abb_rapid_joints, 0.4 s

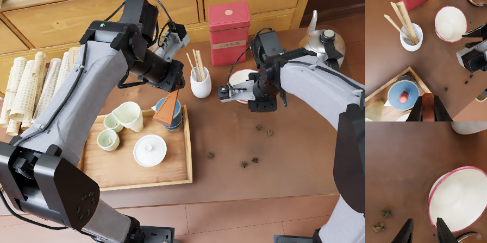R joints 18 107 77 -42 -4 -76, 389 -88 72, 26 17 -95, 96 5 27, 33. L joints -12 96 92 -65 18 10, 364 107 204, 26 -35 -90, -46 -86 21, 15. Camera 5 -4 714, 44 16 -89, 7 -99 -15
T_ROB_R: MoveAbsJ [17.6,107.2,77.3,-42.2,-4.2,-76.2], vmax, fine, tool0;
T_ROB_R: g_MoveTo 32.8;
T_ROB_L: MoveAbsJ [-11.8,96.3,92.2,-65.1,17.7,10.5], vmax, fine, tool0;
T_ROB_L: g_MoveTo 14.7;

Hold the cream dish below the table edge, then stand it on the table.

T_ROB_R: MoveAbsJ [18.7,110.6,74.1,-33.3,-3.7,-75.3], vmax, fine, tool0;
T_ROB_R: g_MoveTo 34.2;
T_ROB_L: MoveAbsJ [-11.8,96.3,92.2,-65.1,17.8,10.5], vmax, fine, tool0;
T_ROB_L: g_MoveTo 0.0;
